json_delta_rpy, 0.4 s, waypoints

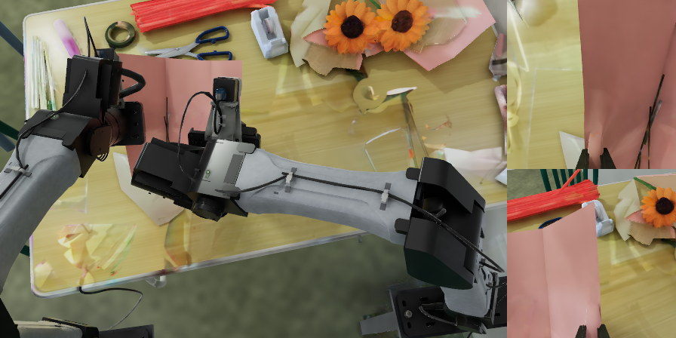R 313 23 184, 83 -24 -51, -26 -97 4, 8. L 370 212 128, 53 -2 -85, -7 -100 -3, 8. Camera -25 22 852, 36 -3 -93, -13 -99 -2

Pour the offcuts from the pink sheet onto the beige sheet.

{"right": {"position": {"x": -2.9, "y": -1.1, "z": 12.1}, "rotation": {"roll": 1.3, "pitch": -0.4, "yaw": 0.5}, "grip": 0.02}, "left": {"position": {"x": 1.0, "y": -5.1, "z": 0.4}, "rotation": {"roll": 0.2, "pitch": -0.3, "yaw": -0.9}, "grip": 0.02}}
